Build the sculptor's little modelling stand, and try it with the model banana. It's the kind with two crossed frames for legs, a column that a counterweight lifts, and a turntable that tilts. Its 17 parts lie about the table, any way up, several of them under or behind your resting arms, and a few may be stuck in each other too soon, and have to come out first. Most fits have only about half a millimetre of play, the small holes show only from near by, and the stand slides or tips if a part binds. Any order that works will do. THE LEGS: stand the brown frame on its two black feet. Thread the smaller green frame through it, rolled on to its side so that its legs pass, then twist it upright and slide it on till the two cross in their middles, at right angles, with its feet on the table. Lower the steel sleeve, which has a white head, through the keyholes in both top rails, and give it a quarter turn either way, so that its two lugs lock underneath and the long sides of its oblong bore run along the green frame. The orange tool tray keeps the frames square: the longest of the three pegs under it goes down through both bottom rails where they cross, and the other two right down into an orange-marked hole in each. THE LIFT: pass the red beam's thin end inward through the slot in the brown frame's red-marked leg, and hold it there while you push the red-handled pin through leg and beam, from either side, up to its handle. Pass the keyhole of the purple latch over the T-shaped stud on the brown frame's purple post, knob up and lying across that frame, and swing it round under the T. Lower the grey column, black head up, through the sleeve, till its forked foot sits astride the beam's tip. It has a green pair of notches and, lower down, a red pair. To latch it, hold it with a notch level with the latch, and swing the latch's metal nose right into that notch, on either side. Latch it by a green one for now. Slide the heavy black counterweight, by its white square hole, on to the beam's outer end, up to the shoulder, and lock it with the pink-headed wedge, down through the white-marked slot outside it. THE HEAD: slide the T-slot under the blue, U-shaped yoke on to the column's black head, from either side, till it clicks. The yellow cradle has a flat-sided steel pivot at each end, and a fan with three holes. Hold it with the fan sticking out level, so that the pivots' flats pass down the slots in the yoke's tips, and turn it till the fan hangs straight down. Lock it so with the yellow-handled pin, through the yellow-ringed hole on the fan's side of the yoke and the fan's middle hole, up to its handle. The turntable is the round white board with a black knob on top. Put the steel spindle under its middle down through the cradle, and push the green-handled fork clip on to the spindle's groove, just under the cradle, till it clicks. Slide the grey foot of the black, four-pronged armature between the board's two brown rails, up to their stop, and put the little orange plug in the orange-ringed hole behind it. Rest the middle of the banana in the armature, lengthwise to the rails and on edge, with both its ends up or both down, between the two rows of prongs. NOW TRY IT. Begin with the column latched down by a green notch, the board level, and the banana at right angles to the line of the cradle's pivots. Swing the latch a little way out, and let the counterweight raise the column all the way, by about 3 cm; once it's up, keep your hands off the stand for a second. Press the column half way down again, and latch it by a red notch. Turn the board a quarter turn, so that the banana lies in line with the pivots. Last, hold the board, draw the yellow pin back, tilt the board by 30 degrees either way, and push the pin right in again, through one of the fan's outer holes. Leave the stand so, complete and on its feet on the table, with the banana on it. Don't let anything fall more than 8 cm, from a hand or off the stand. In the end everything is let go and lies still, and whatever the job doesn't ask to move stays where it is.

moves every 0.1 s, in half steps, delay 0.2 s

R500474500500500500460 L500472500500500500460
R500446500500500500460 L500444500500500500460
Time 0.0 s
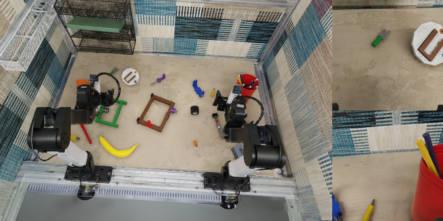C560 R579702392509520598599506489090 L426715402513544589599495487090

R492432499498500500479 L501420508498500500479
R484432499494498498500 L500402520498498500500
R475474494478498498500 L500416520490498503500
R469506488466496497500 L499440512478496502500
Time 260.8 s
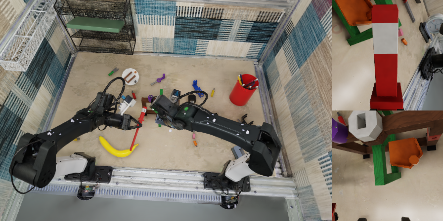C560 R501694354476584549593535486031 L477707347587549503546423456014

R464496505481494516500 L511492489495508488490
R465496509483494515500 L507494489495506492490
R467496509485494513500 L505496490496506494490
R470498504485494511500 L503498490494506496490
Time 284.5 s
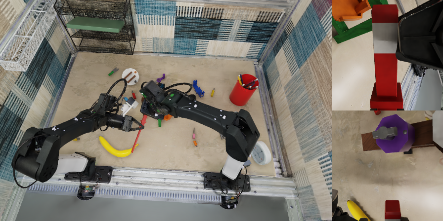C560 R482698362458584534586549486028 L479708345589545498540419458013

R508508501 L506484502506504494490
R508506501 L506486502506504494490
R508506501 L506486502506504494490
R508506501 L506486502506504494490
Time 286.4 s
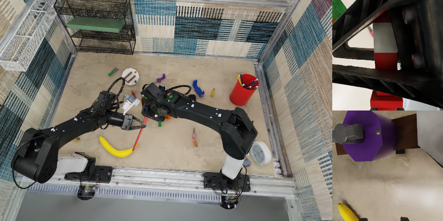C560 R483704362459586531587547484029 L482702344593536494528418450014

R498476502504500506500 L494518504497494510490
R496478502 L496512504498496506490
R496482502 L500506502
R494488504
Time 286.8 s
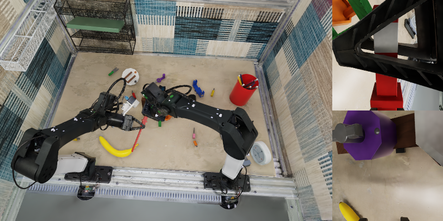C560 R483703362458586531586548484029 L480706345591542497536419454014

R494496504 L504496498
R494498502 L504494498
R494496502 L504494498
R494496504 L504494498
R496496504 L504494498
R496498504 L504494498
R496498504 L504494498
R498498504 L502496500
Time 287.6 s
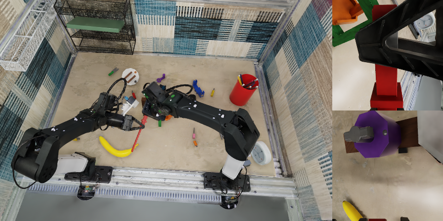C560 R483702362457585532586549484029 L480707345590544498538419455014

L502496500
hold
hold
hold
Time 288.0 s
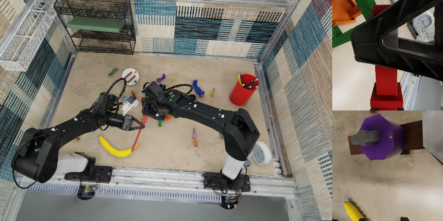C560 R483701363457584532585550484029 L480706345590543498537419455014

R500502498498500498471
R500502500498500498471
R502504498498500498487
R502506498498500498487
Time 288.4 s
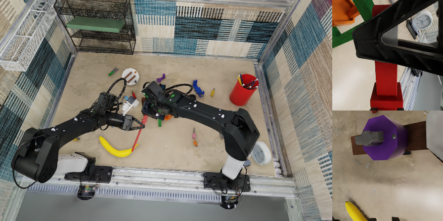C560 R482701363457584533585550485013 L480706345591542498537419454014

R500506496498500498487
R500506498
R502506498
R502506500
R502506498
R500506498
R500506498
R502506498
R502506500
R502506500
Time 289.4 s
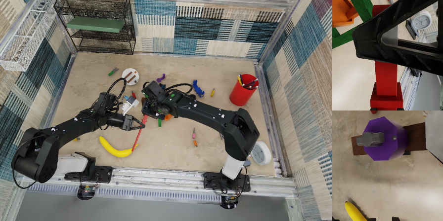C560 R483701363457584533585550485014 L480706345591542498536419455014

R502506500
R502504500
R502504500
R502504500
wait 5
L498500500502500500514
L498500500500500500513
L498500500500500500511
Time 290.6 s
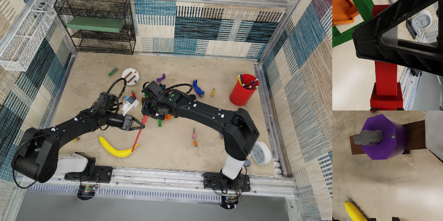C560 R482701363457584532585549484014 L480706345591542497537419455014

hold
hold
L498496502
R498496498 L484490503
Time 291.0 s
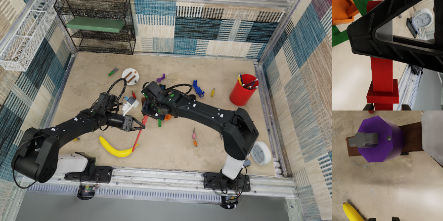C560 R483702363458585532586549484014 L480706345590543497537419454025

R498494498 L472484504
R498496498 L468478503
R498496500 L474470500
R498496498 L480472496502504496500
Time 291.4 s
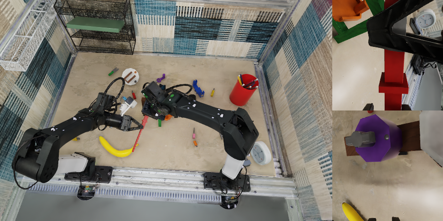C560 R483702363458585532586548484014 L477707345590544498539419456025

R498496498 L484472495502504494500
R498496498 L485472493502504494500
R500496500 L486470495504504494500
R500496500 L486470497504504494500
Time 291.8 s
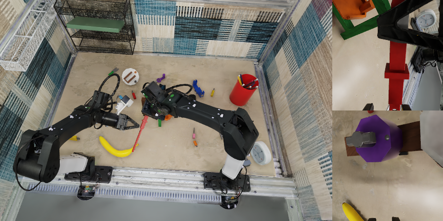C560 R483702363458585532586549484014 L473706345589545498540419457025

R500496500 L490470499503504492500
R498496498 L496474496503504492500
R498496498 L500478496501504492500
R500496498 L502478498502504494500
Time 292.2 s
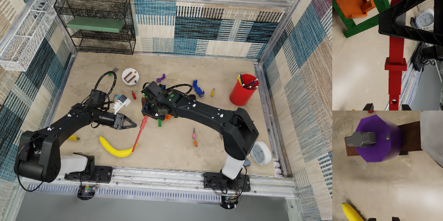C560 R483702363458585532586549484014 L471704345589545498540419457025

R500496500 L502478502502502494500
R500496500 L502478504504502494500
R500496500 L502484502502500494500
R500496500 L502490500
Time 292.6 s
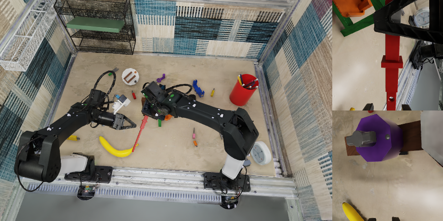C560 R483702363458585532586549484014 L471703345590544497539419456025

L502494500
L500496500
hold
hold
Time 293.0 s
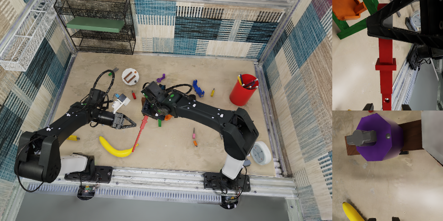C560 R483702363458585532586549484014 L471702345590542497537418455025

hold
hold
hold
R530496500494508498490 L495514518505496512516
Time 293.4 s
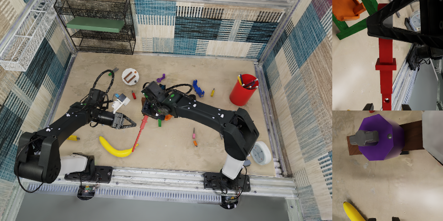C560 R483702363458585532586549484014 L471702345591542497537418455025

R560492497488514497490 L491526537508492525516
R566490497488514495490 L489528541510490529509
R576490496486518495490 L486538549511488535500
R579494490481520493490 L484548551511486539500
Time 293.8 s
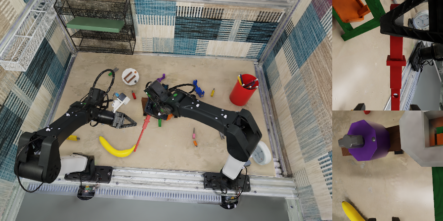C560 R487700363459585532585548481014 L470702347589546499541421455041

R577502486479520494490 L484550549509486537500
R581498483479522494490 L482548552511486537500
R585496481479524494490 L480546552513484537500
R591494479479526494490 L480544556515484537500
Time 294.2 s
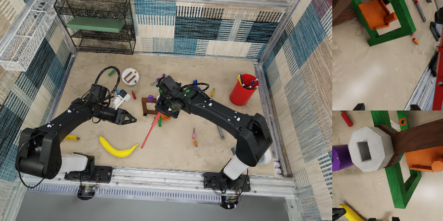C560 R499697363463588531584546470014 L468706353581558507554430454041

R569498482484520495490 L483536543512488529500
R569498478482520495490 L484534545512486529500
R572498478482524495490 L482534548514484529500
R586494477480528496490 L482536554517482531500
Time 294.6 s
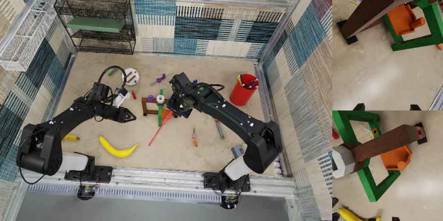C560 R511694362467590530580543459014 L466711359572568514566440454041

R570494478484524495490 L484532547514486527500
R568492476484524497490 L484532549514484527500
R572494474482526497490 L482532554516482529500
R584490473482532497490 L483532560519478531500
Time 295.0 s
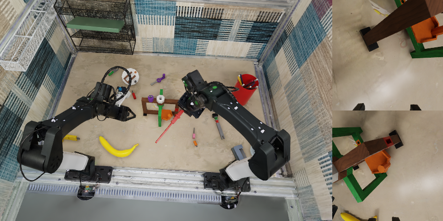C560 R523690361471591529574541447014 L464715364563575522575450456041

R564496477484526495490 L484524549516482525500
R562494473486526497490 L482522554518480525500
R568492474484530497490 L483522558520478526500
R576486476486534497490 L485526559522476526500
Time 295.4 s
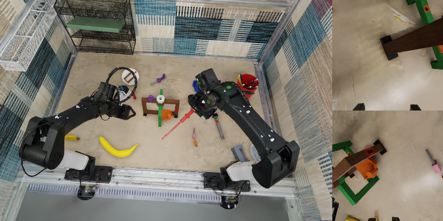C560 R534687359474592529566539436014 L463718369553579530582461458041

R580480476488538497490 L485524561524474526500
R580476478488540497490 L481522566526472526500
R569478482490536497490 L483520558522474522500
R571476488492540497490 L483520558522472522500
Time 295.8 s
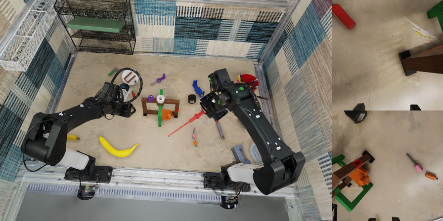C560 R546685356479593529555536424014 L462721376542581541589473463041

R575476490492544497490 L485518559524470522500
R562482493492536497490 L488514551522476518500
R564484503492540497490 L488510555524474518500
R569490511492544497490 L489506559526472518500
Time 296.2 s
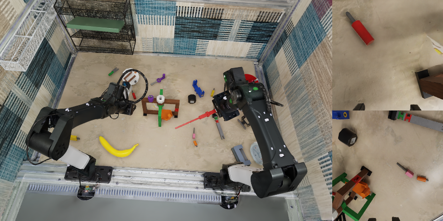C560 R558681355485594531538534414014 L461723382531580551594483470041

R575506530488548497490 L493506559525472516500
R572526546484546497490 L496504556525474514500
R554536548484538499490 L494498551523478512500
R540548553486530501490 L496496548523478510500
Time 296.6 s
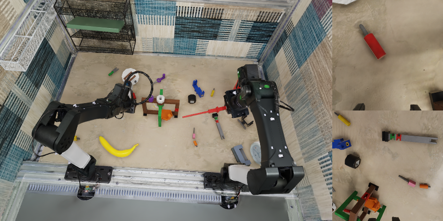C560 R568679357492595531519532407014 L461726387521578559597491478041

R529552558488524503490 L498496544521480510500
R525566562486522503490 L498498544521480510500
R518556549488518503490 L497500534517484509500
R509564541488516505490 L494498527513486509500
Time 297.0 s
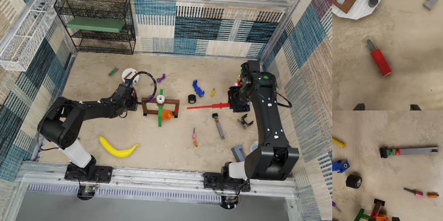C560 R574686364494597525505525403014 L461726392514574566599496484041

R503572536487514507490 L493496519511490507500
R501588538483512507490 L495498516509492507500
R495598535479510510490 L495502512506492506500
R490598531481510510490 L495502510506492506500
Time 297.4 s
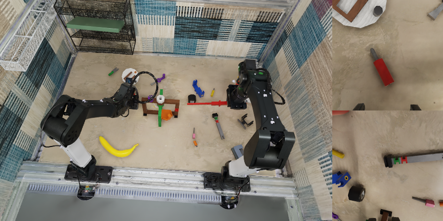C560 R575695370494598521499521402014 L461726395511572569599498487041

R491570519487508507490 L495502508506494506500
R487566513487506507490 L496498506504496504500
R487562509487506507490 L496498504
R484568505485506507490
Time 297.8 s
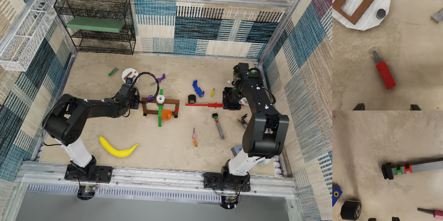C560 R575707375491599514496514401014 L461726396508570571599500489041

R486558499484504505490
R486550495486504505490
R486544495486502505490
R485546493484502503490
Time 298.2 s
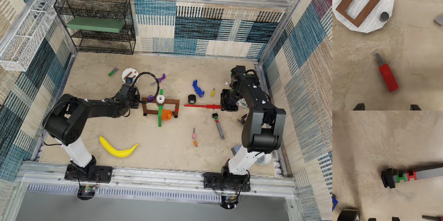C560 R574714376489599511494511401014 L460726396506570572600501491041

R485546491484502503490
R485544489484502503490
R485540487486502503490
R487542489484502503490
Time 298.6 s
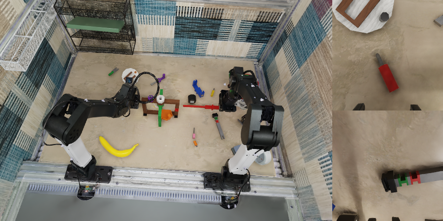C560 R573717377488599510494509401014 L460726396506569572600501491041

R487542487484502503490
R489536487486502503490
R489530487486502503490
R491524487488502501490
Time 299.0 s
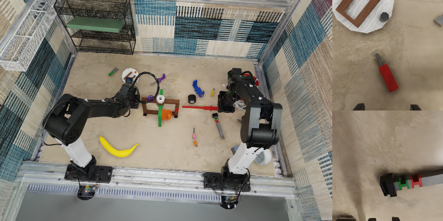C560 R572720377487599508493508401014 L460726396506569572600501491041

R491522487488502501490
R491522487488502501490
R493522485486502501490
R495520486488502501490
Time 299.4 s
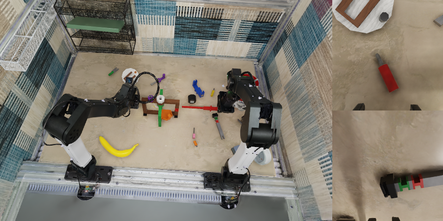C560 R572721377486599508493508401014 L461726396506569572600501490041

R497512488492502501490
R497504492
R498500494
R500500496
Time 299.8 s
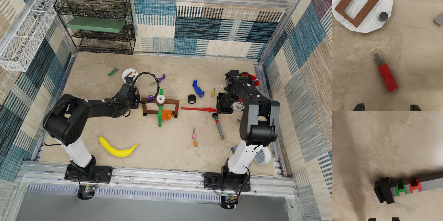C560 R571723376486599505492504400014 L461726396507570572600500490041

hold
hold
L499516514
L500528526
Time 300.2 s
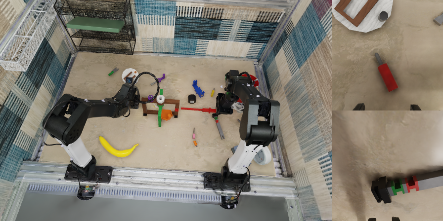C560 R571724376486599504492503400014 L461726396507570571600501490041

L502530530
L501522532
L501508532508502497500
L503502534510502497500
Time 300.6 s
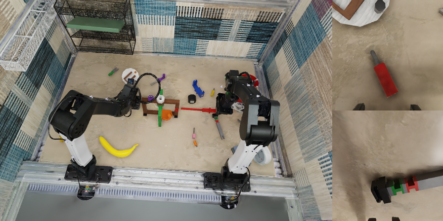C560 R571724376486599504492502400014 L461732398506572569599501490041

L502502528508502497500
L502500522506502500500
L500500522506500500500
L500500522506500500500
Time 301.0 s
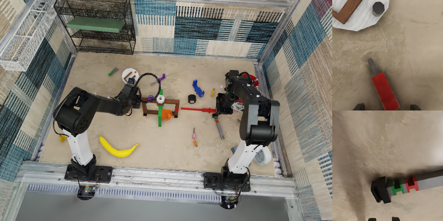C560 R571724376486599504492502400014 L462734401507571570599501489041

L498504522
L498506520
L497502516
L497498512
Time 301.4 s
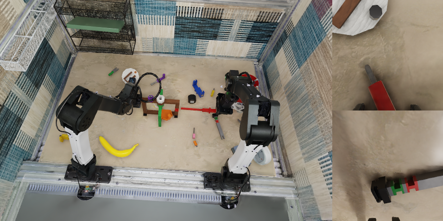C560 R571724376486599504492502400014 L462735403507571570599501489041

L495498508
L494498506
L494498506
L494498506
L494498506
L496500504
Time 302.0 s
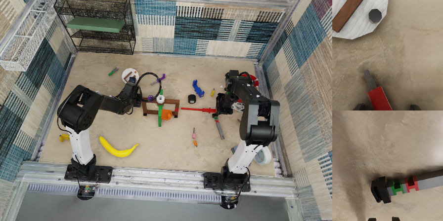C560 R571724376486599504492502400014 L462736404507570571599501489041

hold
hold
L500502498500500500460
L500502498500500500460
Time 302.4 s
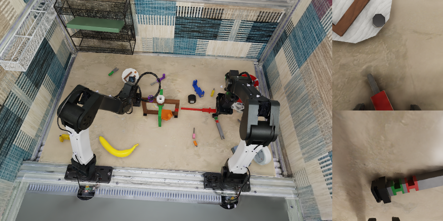C560 R571724376486599504492502400014 L462735405507569572599501489041

L500502496500500500481
L500502496498500500488
L500502496498500500488
L500502496498500500488
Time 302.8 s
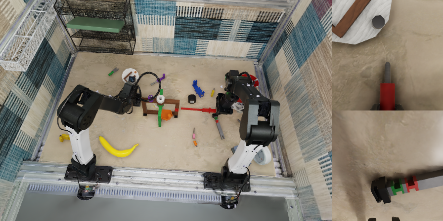C560 R571724376486599504492502400014 L462735405507569572599501489013

L500502496
L500502496
L500502496
L498502496
L500502496
hold
L498488498
L498476500
L498458500
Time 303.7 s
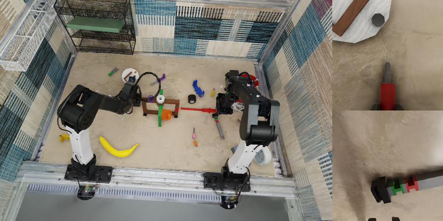C560 R571724376486599504492502400014 L462735405507570571599501489013

L500440502
L503440508
L505446514508500497490
L505462512508500497490
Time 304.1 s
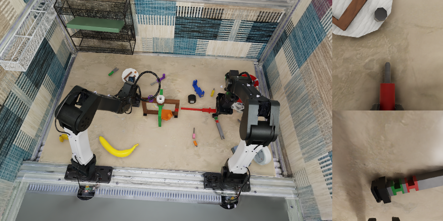C560 R571724376486599504492502400014 L461733403506572569599502489013

L503472510506500498490
L505472512508500497490
L505470512508500497490
L505470512508500497490
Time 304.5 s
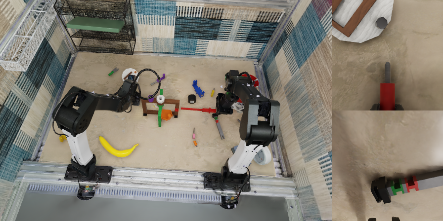C560 R571724376486599504492502400014 L461731403506572569599502489013

L505474512506500498490
L503484510
L500494504
L498502500
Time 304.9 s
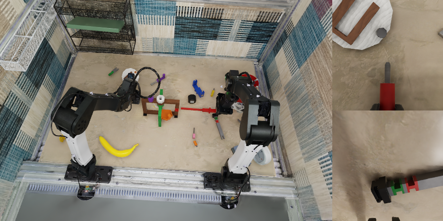C560 R571724376486599504492503400014 L462728405507570571599501489013

L498504498
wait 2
L475470494500492502490
L451436488500484504490
L430404478500478506490
L421392468501474510490
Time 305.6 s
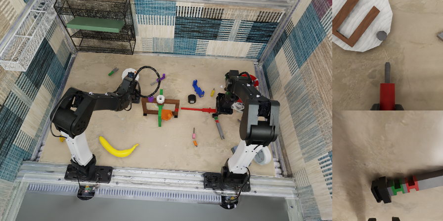C560 R571724376486599504492503400014 L461726404507570571599502489013

L424398450495474512490
L426414432489476517490
L431424413486478521490
L438428401486482523490
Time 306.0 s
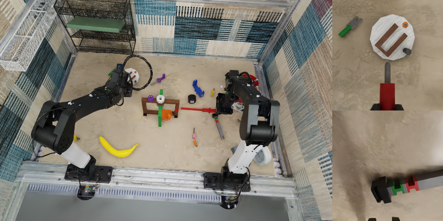C560 R571724376486599504492503400014 L451706401498566575600504499013

L451430390486488527490
L465432382486494529490
L485440385489504537490
L501446390489510543490
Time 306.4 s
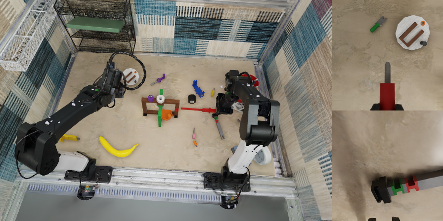C560 R571724376486599504492503400014 L444690387489567574599512504013

L525466414493516543490
L537480439497516540490
L529492464501510534490
L541502481504508530490
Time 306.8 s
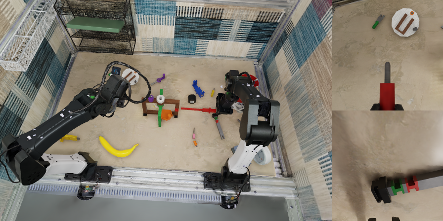C560 R571724376486599504492503400014 L450678372488566575596527491013

L556508492508508525490
L570508494512510523490
L552506498511506517490
L550506502513504511490
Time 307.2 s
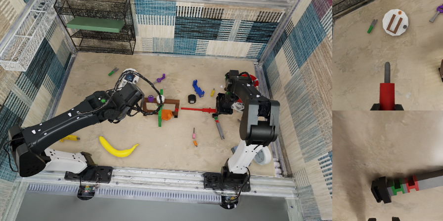C560 R571724376486599504492503400014 L459678367488563577590539482013

L560508503515504509490
L581512504517508509490
L564512503513504507490
L560514501514502503490
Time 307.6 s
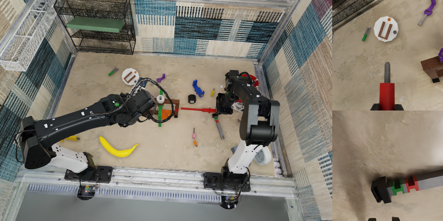C560 R571724376486599504492503400014 L469680366490559580586546477013

L564516501516502501490
L580524498516504503490
L564522499512504503490
L560524497514502501490
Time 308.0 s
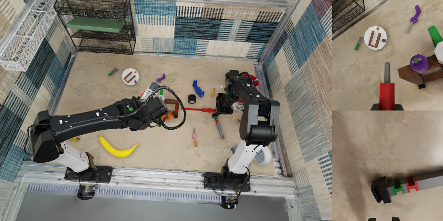C560 R571724376486599504492503400014 L480683365493556583583549474013

L562526495516502499490
L576536492518502501490
L560532493514502501490
L558534493514500499490
